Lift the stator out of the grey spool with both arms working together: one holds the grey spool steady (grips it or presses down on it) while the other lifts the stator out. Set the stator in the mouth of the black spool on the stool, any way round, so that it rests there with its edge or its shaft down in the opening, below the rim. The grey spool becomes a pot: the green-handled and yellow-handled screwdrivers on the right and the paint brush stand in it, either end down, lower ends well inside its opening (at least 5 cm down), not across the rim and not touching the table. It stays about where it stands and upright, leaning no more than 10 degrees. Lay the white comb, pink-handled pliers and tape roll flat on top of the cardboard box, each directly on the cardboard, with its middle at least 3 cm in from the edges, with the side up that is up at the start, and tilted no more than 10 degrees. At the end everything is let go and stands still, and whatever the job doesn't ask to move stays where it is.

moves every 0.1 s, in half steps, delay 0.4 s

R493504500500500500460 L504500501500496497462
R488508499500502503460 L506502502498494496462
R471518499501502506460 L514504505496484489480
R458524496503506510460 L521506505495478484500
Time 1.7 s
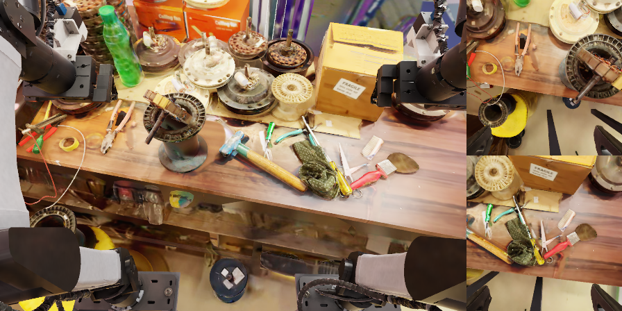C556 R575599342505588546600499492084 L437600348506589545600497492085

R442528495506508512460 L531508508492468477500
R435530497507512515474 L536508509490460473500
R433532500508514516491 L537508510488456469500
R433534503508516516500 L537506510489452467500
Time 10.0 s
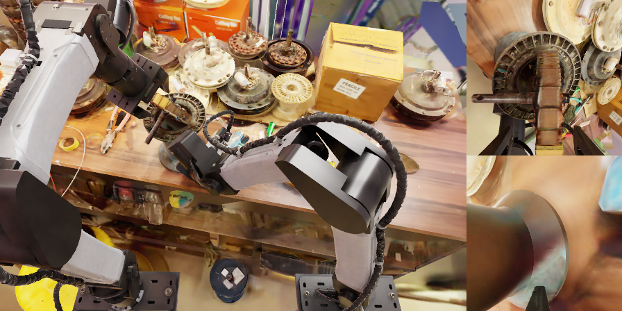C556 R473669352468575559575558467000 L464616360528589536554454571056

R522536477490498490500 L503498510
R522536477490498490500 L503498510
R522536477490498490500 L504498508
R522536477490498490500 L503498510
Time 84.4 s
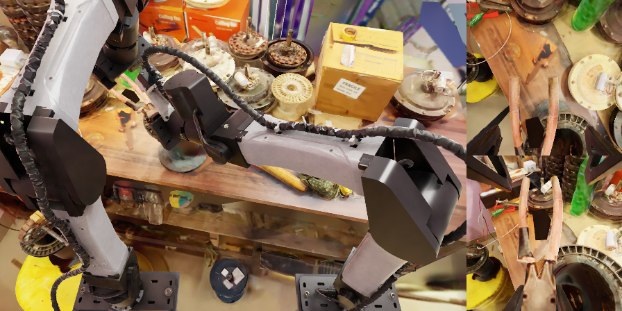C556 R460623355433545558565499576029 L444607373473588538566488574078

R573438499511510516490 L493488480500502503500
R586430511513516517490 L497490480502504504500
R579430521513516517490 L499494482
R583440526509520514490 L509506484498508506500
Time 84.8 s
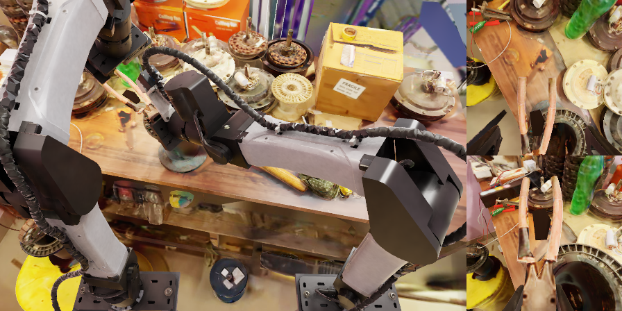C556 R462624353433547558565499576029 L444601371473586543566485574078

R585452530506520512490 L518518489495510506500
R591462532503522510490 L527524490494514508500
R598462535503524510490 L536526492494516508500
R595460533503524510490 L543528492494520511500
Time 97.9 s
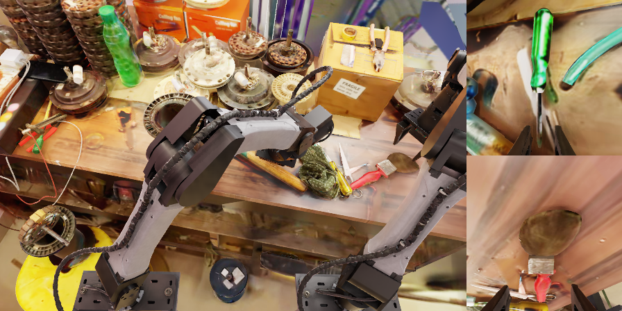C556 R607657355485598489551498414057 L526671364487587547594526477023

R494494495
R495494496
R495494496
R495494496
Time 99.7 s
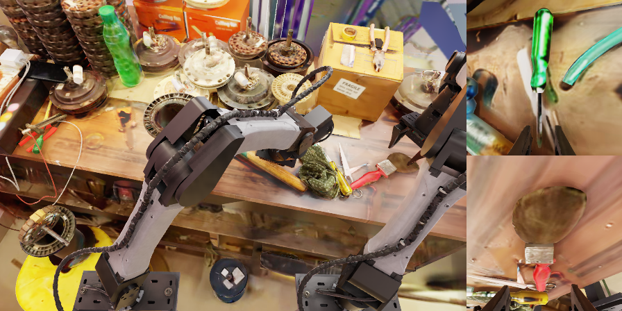C556 R604657353479597485550498414057 L526671364487587547594526477023

R502496504 L499504494
R502498504 L499504494
L499504494
L499504494
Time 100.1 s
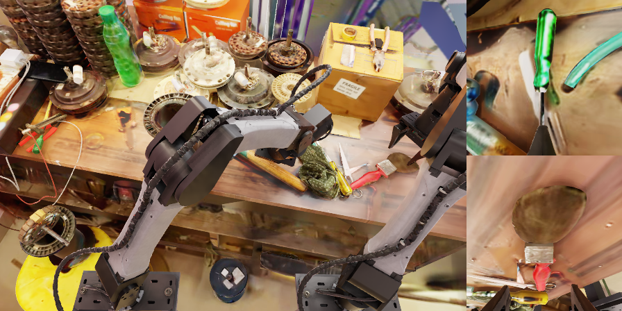C556 R604657353479597485550498414057 L526671365487587547594526477000

L499504494
L499504494
L500496493
L502490491
L505470486
L507450480
L503418475498496496500
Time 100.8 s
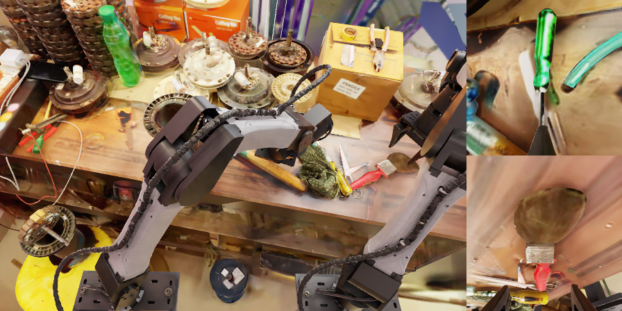C556 R605656353479597486550498414057 L526671364487587547594526477000

L504388478502490491500
L499362484503482480500
L491346488503474472500
L478354493499466467500
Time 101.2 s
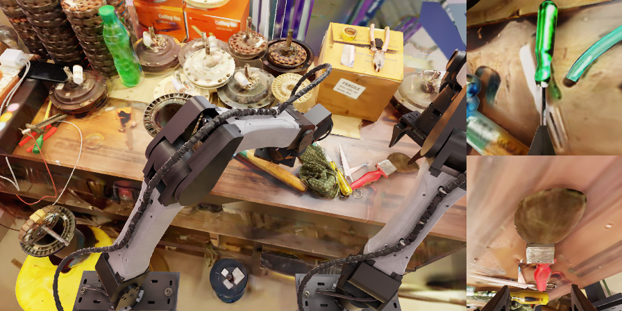C556 R605656353479597486550498414057 L524670362485589543593527476000

L465368497495462466500
L453390500490458466500
L451402499490456466500
L456406495490458463500
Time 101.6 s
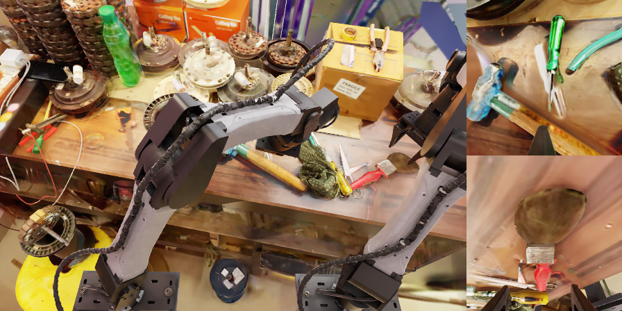C556 R605656353479597486550498414057 L525652361491592539598515486000

L464404496491458461500
L465402497492458460500
L465400497494458458500
L464402496492458460500
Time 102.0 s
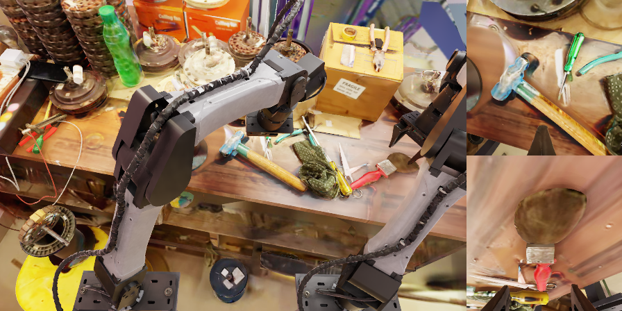C556 R605656353479597486550498414057 L518643362496595531600502504000

L465402494492458460500
L466402495494460461500
L465404494494460461500
L465404494492460460500
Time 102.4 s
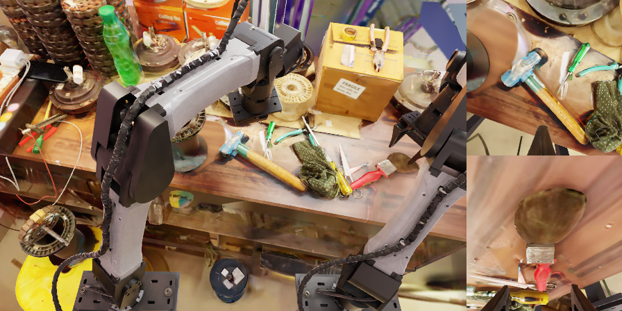C556 R605656353479597486550498414057 L512634363507597524596486525000

L465402494492460460500
L464406491492462460500
L466408490492462460500
L467414488492462460500
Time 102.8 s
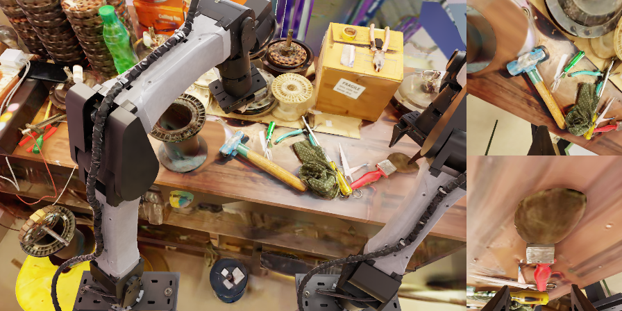C556 R605656353479597486550498414057 L505624365519596520585473546000

L467418491492462460500
L467426491490462460500
L469430492490462460500
L470434490488462462500
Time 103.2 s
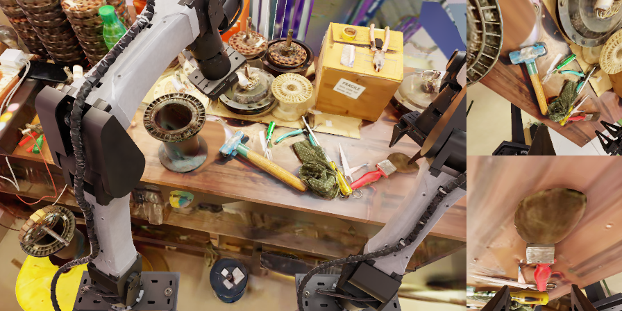C556 R605656353479597486550498414057 L499616366532593518568464564000

L473436490487464463500
L483446485493474472500
L485452487493476475500
L488452486495478476500
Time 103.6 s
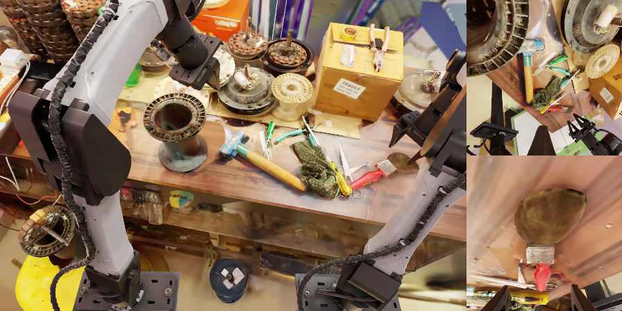C556 R605656353479597486550498414057 L492610367544588518547461579000

L482456487494478478500
L485462487496482482500
L488466486496484485500
L491466486496484485500
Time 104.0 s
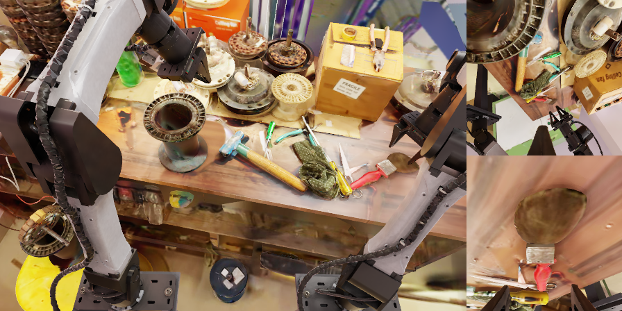C556 R605656353479597486550498414057 L488607368552583518531462587000

L488464486496482485500
L485464487495482484500
L488464486497484488500
L493466485500490490500
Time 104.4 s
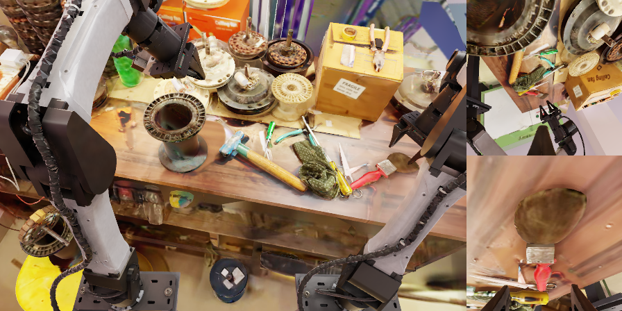C556 R605656353479597486550498414057 L485606368556580519520465591000

L499468484502494494500
L501470486505496496500
L499470487505498496500
L499470487507498498500
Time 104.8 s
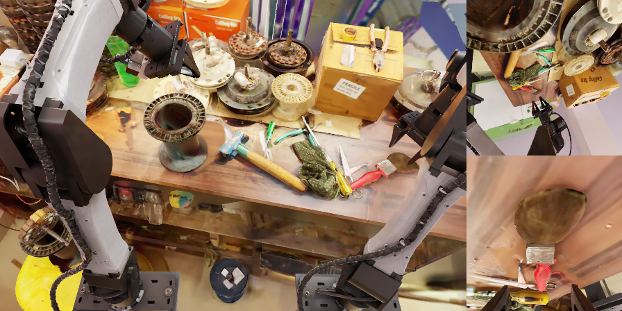C556 R605656353479597486550498414057 L483605369559578520511468594000

L499470487507498498500
L498470489507498498500
L498470489507498498500
L498470489507498498500
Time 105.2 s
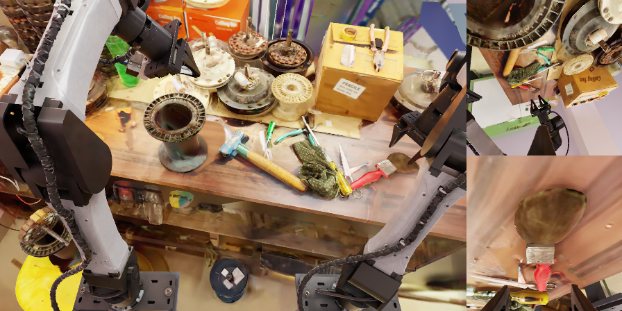C556 R605656353479597486550498414057 L483604369560578519510469594000

L498470489508498499500
L498470489508498499500
L498472489508498499500
L499476492507498498500
L499478492506498499500
L499480492
L499480492
L498480493
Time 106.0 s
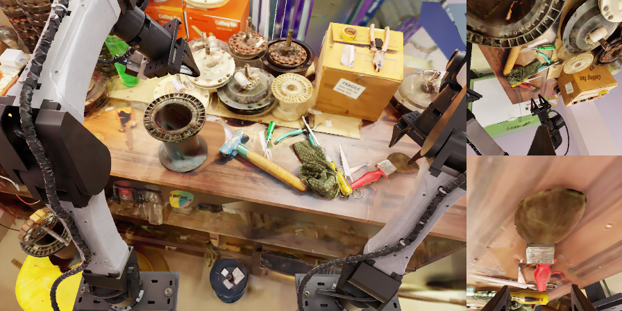C556 R605656353479597486550498414057 L483603368560577520510468594000

L498480493506498499500
L498480493506498499500
L499480494506498499500
L498480493506498499500
L498480493
L499480492
L499480492
L499480492
L486476495497488490500
L474472495489476482500
L465472497483466475500
L468474496479464472500
L485480494484476478500
L489484494485478479500
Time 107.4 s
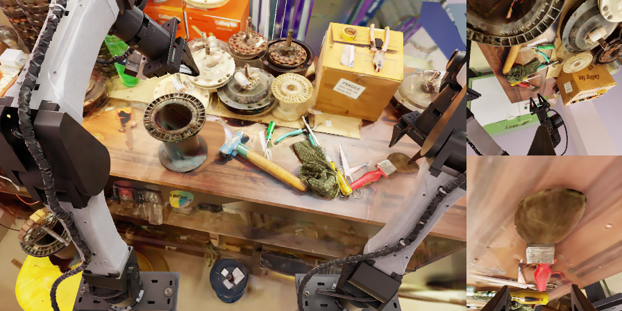C556 R605656353479597486550498414057 L481602369562576521505469595000

L489488494484480481500
L485488497484478481500
L491486498491484486500
L494488495491484486500
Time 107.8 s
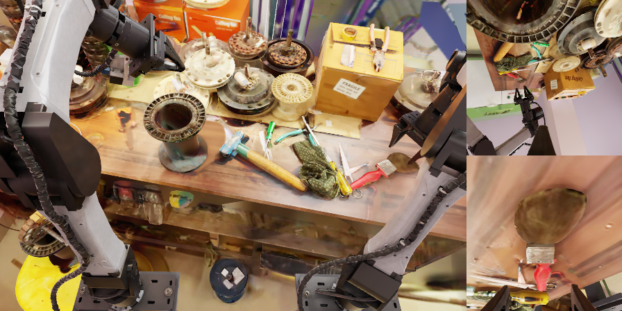C556 R605656353479597486550498414057 L475600369566571524485480597000

L492488497493484485500
L488486499492482484500
L490486500495484486500
L494488501494488488500
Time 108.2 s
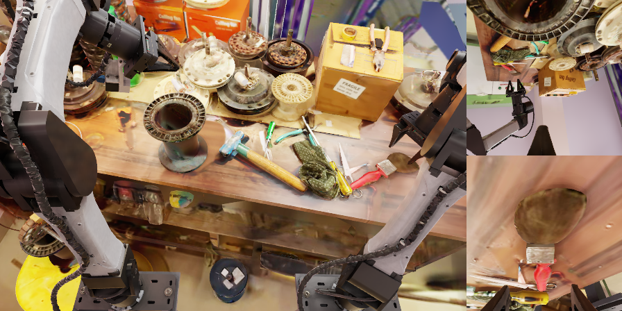C556 R605656353479597486550498413057 L473600369568569525476488596000

L498490499496492492500
L501488498499496494500
L504490498
L504490498
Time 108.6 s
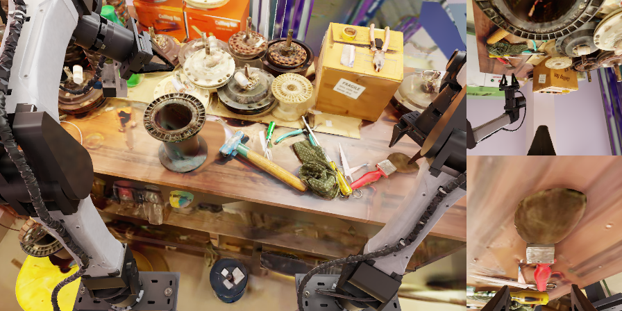C556 R605656353479597486550498413057 L470600369570566528468494594000

L504490498
L504492498
L504492498
L504492498
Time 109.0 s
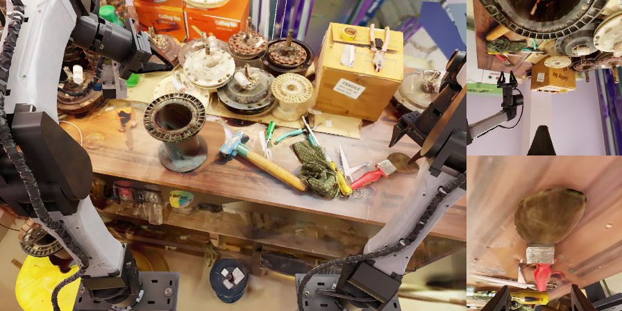C556 R605656353479597486550498413057 L470600369570566528466496594000

L502492497
L502492497
L502492497
L502492497
L502492497
L502492497
L502492497
L501494498
L501496498
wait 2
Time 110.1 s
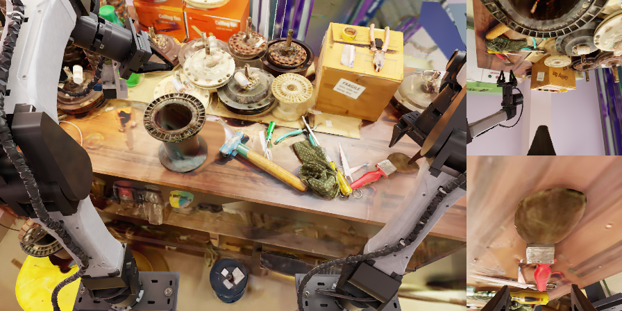C556 R605656353479597486550498413057 L470599369570565529466496594000

hold
L504504501502502501522
L507508500505506504522
L516516499508516509515
L524522501514524515500
L533532499519534521500
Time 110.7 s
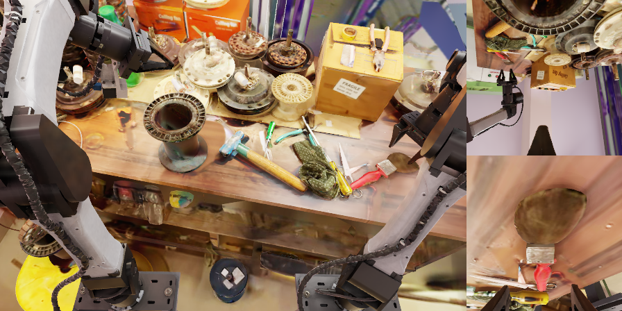C556 R605656353479597486550498413057 L471599369571564529466495594007

L539542501521540528500
L538552503523542532500
L536560509524542535500
L533566512524544535500
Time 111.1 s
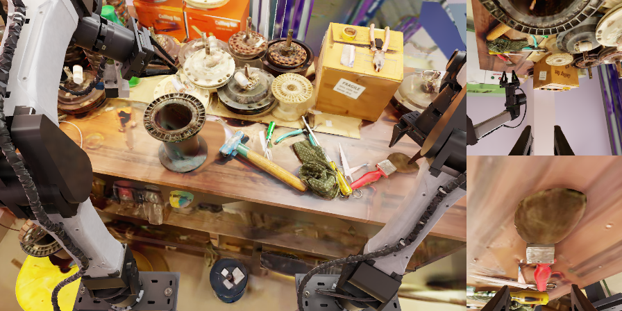C556 R605656353479597486550498413057 L475600368571566526476488596022

L532568514524544535500
L532568514524544535500
L532566514526544536500
L532564514526544536500
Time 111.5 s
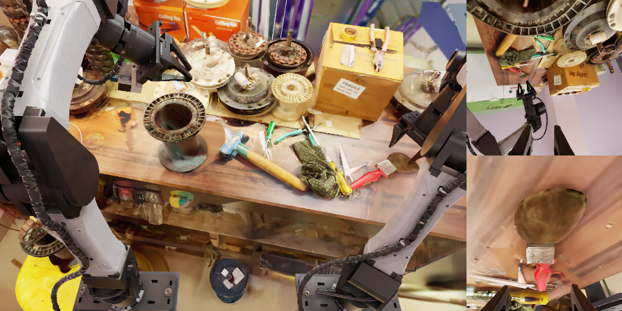C556 R605656353479597486550498413057 L482604367567571520498474597022

L532564514526544536500
L532566514526544536500
L531566515527546537500
L531566515527546537500
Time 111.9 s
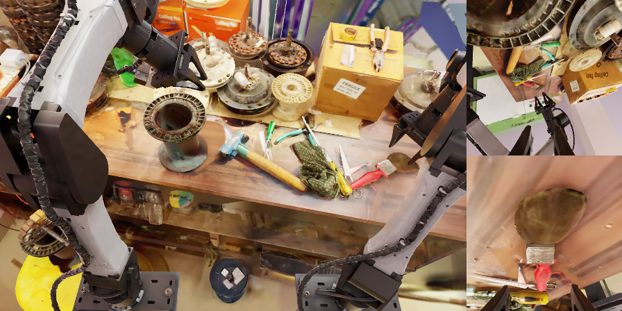C556 R605656353479597486550498413057 L488609366562577516519465592022

L531566518527546537500
L533566517527544537500
L533566517527544537500
L531568518527544537500
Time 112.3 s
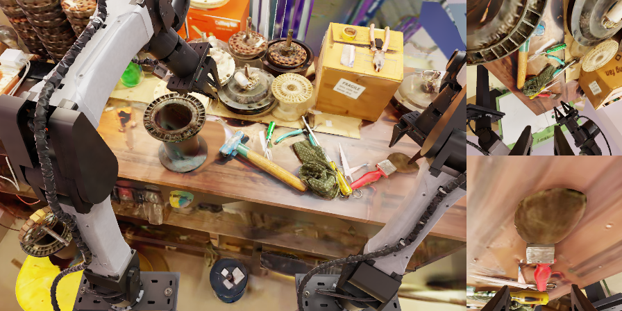C556 R605656353479597486550498413057 L495615366554583514543459580022

L531568518529546539500
L530574520529546539500
L532578521529546539500
L532582521530546537500
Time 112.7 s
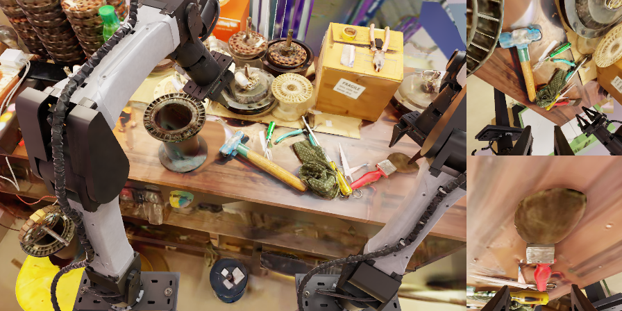C556 R605656353479597486550498413057 L502622365546588513564457564022

L533582522530544537500
L535582523532546538500
L535580526533546537500
L535582526533546537500
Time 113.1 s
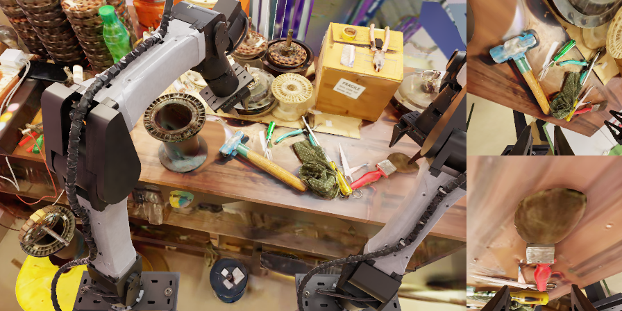C556 R605656353479597486550498413057 L508630364536592514581461543022

L535582526533546537500
L537580527533546537500
L538580526536546536500
L535580526534544535500
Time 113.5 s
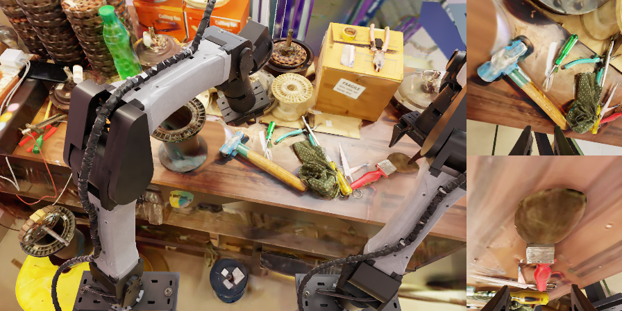C556 R605656353479597486550498413057 L515641363527594518593469520022

L534580528532542534500
L530578534529534529500
L521574535524528525500
L513558532520520520500
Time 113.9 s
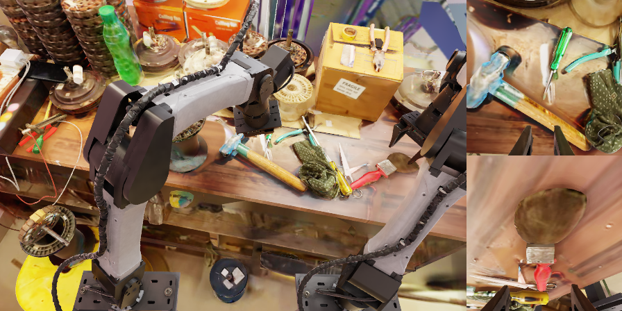C556 R605656353479597486550498413057 L521652363520595525598481496022

L509550529515512516500
L507546525513508512500
L506548519511506513500
L502548514509506512500
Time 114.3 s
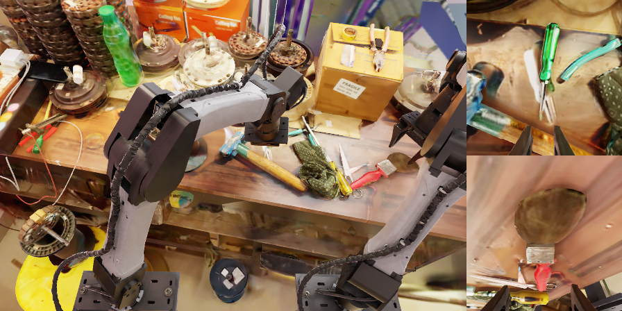C556 R605656353479597486550498413057 L525661366516594530598490481022

L499544512508506513500
L498542509506506512500
L500542510506506512500
L498540509506504512500
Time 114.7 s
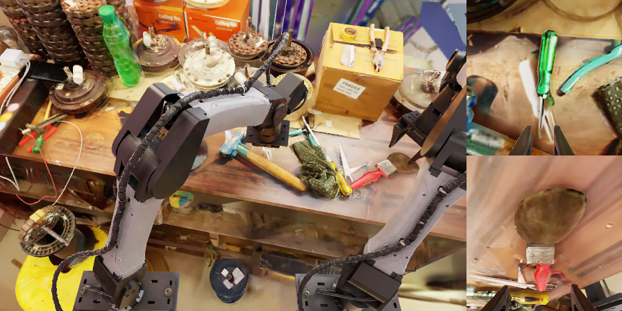C556 R605656353479597486550498413057 L526665368515593533597491480022

L497540508506504512500
L495538506506504512500
L495534506506504512500
L495532506506504512500
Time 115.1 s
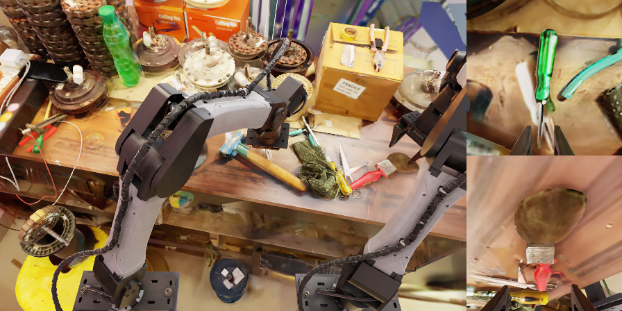C556 R605656353479597486550498413057 L526667368516593533597491479022

L497528508506504512500
L495528506506504512500
L495528506505504514500
L496528505503504512500
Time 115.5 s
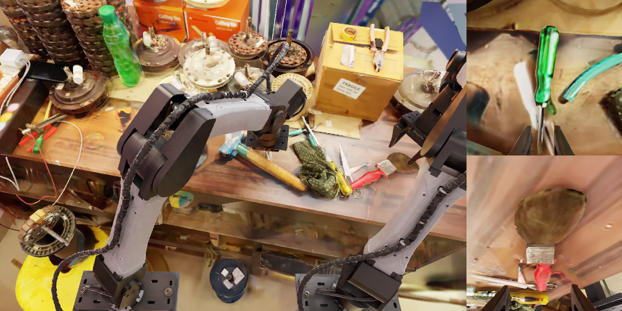C556 R605656353479597486550498413057 L526669368516593533597491479022

L496528505503504512500
L496526505503504512500
L496524505504504511500
L496522505504504511500
